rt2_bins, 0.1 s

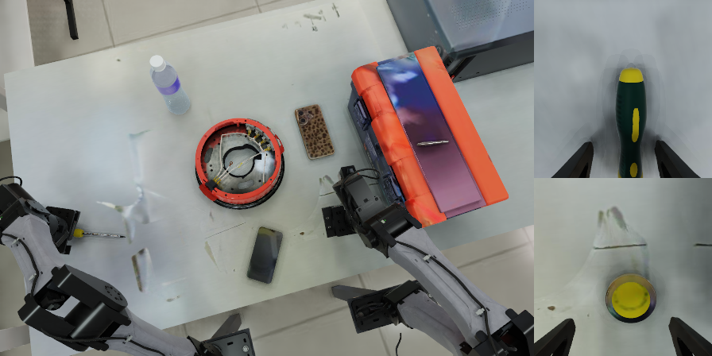R 236 -171 73, 27 -2 -96, -8 -100 -1, 88. L 375 507 15, 2 15 -99, 93 -37 -4, 58. Camera 153 49 949, 24 -7 -97, -26 -97 0

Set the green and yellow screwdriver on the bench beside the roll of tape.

0 130 131 140 129 124 113 38 128 128 125 128 128 129 95
